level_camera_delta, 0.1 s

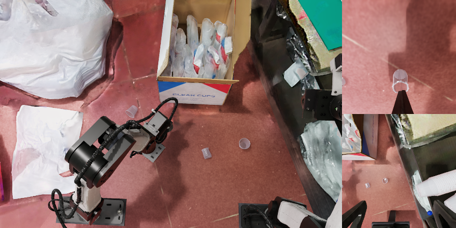R 375 752 265, 3 89 45, 100 -2 -5, 94. L -73 1145 222, 5 100 5, 78 -1 -63, 0. Camera 1211, 0 96 30, 100 0 0

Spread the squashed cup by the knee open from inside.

L493512494496499504501
